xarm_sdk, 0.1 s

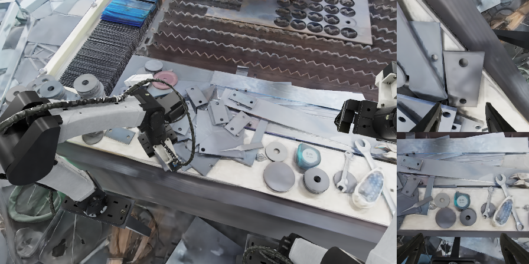R 280 -324 304, 46 1 -89, 1 -100 0, 93. L 211 144 47, 1 0 -100, -75 66 -1, 55. Camera -60 -54 753, 45 13 -88, 27 -96 0
right.set_servo_cartesian([280.1, -323.9, 304.2, -179.7, -27.2, 0.4])
right.set_gripper_position(850)
left.set_servo_cartesian([211.3, 143.6, 46.7, -179.3, 0.5, -131.1])
left.set_gripper_position(500)

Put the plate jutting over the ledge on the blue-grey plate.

left.set_servo_cartesian([207.5, 145.5, 45.7, -180.6, -0.1, -131.1])
left.set_gripper_position(486)
